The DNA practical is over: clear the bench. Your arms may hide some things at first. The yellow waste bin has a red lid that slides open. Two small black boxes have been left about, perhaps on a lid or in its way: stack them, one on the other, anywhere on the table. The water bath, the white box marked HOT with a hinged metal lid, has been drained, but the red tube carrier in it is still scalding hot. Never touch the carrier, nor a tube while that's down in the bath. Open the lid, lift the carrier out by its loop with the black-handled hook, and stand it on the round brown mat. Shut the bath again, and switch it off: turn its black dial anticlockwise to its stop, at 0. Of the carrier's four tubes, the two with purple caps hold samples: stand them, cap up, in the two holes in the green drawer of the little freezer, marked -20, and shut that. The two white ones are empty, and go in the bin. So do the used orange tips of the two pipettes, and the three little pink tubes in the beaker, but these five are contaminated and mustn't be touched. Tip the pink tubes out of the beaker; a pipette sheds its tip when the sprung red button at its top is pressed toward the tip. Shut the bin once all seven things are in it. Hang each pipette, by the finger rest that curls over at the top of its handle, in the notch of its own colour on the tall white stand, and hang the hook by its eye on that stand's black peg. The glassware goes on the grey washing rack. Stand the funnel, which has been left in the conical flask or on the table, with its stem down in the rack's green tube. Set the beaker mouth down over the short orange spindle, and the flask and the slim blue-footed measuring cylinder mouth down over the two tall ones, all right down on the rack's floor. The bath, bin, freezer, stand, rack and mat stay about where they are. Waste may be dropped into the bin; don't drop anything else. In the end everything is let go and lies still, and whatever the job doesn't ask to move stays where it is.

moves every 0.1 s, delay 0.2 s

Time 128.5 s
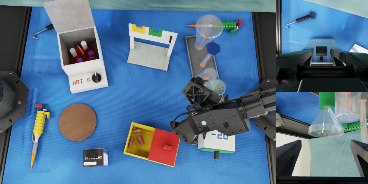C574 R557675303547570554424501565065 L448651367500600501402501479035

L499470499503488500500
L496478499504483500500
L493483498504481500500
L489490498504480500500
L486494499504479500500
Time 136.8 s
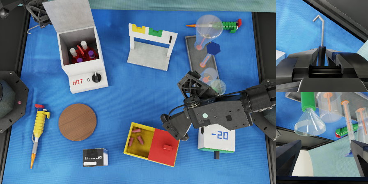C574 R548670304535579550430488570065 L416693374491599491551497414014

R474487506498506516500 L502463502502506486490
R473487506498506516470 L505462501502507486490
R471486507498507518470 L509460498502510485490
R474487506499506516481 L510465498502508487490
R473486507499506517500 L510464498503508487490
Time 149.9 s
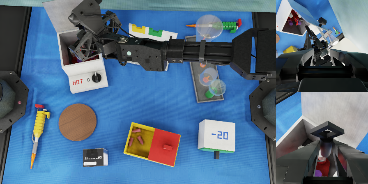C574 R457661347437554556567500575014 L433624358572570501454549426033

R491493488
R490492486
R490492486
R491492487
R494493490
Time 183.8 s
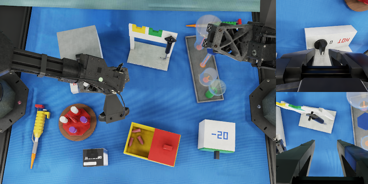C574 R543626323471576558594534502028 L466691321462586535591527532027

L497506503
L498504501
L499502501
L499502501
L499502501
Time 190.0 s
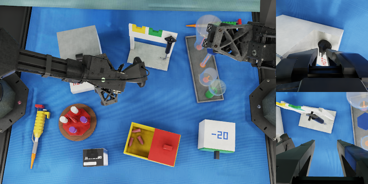C574 R543626323471576558594534502028 L464693322460585534478455586019

L505503500500500498493
L505502500500500498495
L504501502
L504501502
L504501502
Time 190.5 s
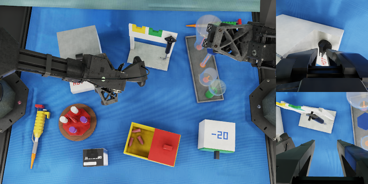C574 R543626323471576558594534502028 L464693321460585533477455587016

R502509488499501498500 L507496500
R503518476498501496500 L509491498
R504526467497500493500 L511487496
R502519477498500494500 L510488497
R503520477498501494509 L510486496
R505523474498502494509 L511483495
R505527466498500493506 L512480493501501497500
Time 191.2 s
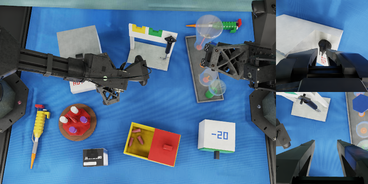C574 R544632314476579556596530499030 L465691321459585533476456586016

R504519476499499494500 L510484494501501497500
R504519476499500494500 L509487496501502497500
R505522473498502494500 L508489497501502497500
R507527466498501493500 L508490498501502497500
R505519476499500495500 L507491498501501496500
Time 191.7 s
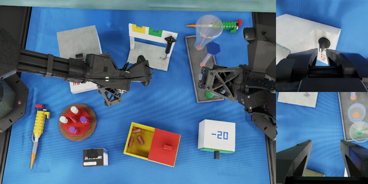C574 R546641304482582554597523497037 L466688320458585533476455586016

R506519477499501494500 L507491498501501497500
R507521473499502494500 L506492499501501497500
R508525466499501493500 L504494500
R506518475500500495500 L502497501
R507518477500501495500
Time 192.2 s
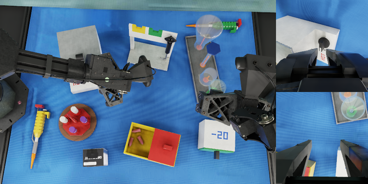C574 R547649292489585552599516494037 L468687319460585533476455586016

R508521474500502495500
R510525467499502494500
R508517477499501496500
R507516477499501497500
R507519473500502497500
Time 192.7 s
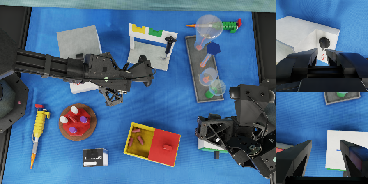C574 R550658280496586551599509493037 L468686319461586534476455586016

R508523465500501496500
R506515474
R506514475499500498500
R506516471499501499500
R508520464498501498500
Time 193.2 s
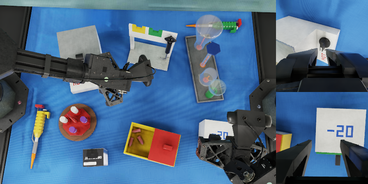C574 R552666270501586551599505491037 L468686319461586534476455586016

R506513473
R506516476
R507521474500502499500
R508521475
R507521486500501499500
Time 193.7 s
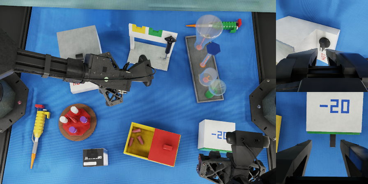C574 R554674259503587549599503489037 L468686319461586534476455586016

R505521498500502499500
R504516502
R504515507
R503514509
R503513510
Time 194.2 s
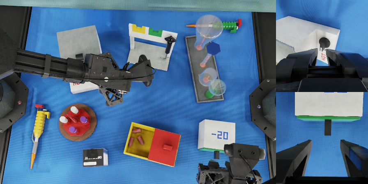C574 R556682254504587549599502489037 L468686319461586534476455586016

R502508508
R502507507
R502507507
R503508508
R503508508
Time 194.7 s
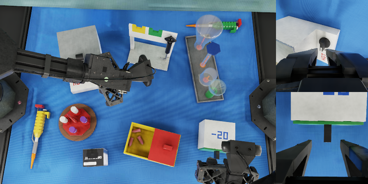C574 R556687256504587549599502489037 L468686319461586534476455586016

R502508508
R502507507
R503505506
R502502504
R502501504
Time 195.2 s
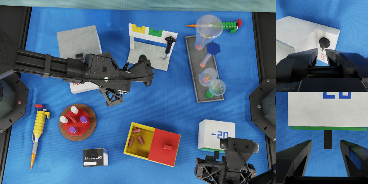C574 R556690258504587549599502489037 L468686319461586534476455586016

R502501504
R502501504
R502501504
R501500502
hold
hold
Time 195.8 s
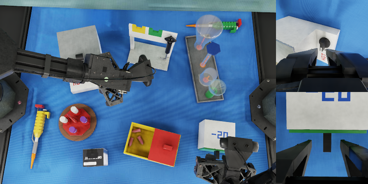C574 R556690259505587549599501488037 L468686319461586534476455586016

hold
R500500500500500499492
R500500500500500499492
R500500500500500500484
R500500499500500500484
R500499499500500500484
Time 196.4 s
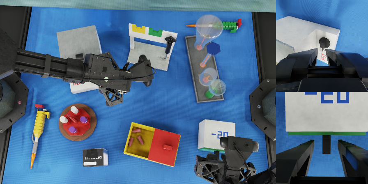C574 R557690260506586550599501487028 L468686319461586534476455586016

R500500499500499500488
R500500499500499500490
R500500499500500500492
R500500499500500500495
R500500499500500500495
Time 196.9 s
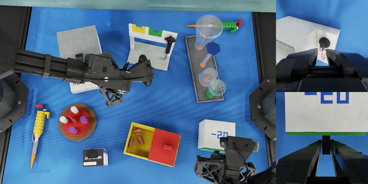C574 R557690260506586550599501487010 L468686319461586534476455586016

R499501491
R498502482
R497502475
R497502474
R498502482
R498502483
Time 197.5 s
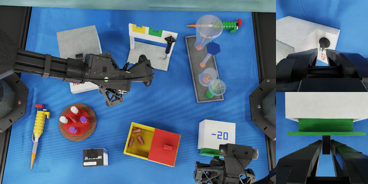C574 R556690255506586551599500487010 L468686319461586534476455586016

R499502484
R498502483
R499501486
R499501490
R499501491
